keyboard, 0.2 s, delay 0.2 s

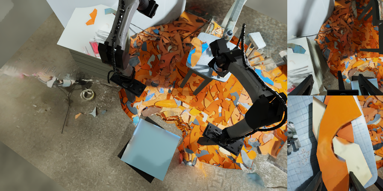R 397 868 403, 30 92 26, 68 -1 -73, 44. L 15 693 624, 24 89 40, 85 1 -53, 75. Camera 1420, 0 96 28, 100 0 0

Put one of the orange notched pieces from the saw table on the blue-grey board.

R> a2 r16 w1 x44 L> x29
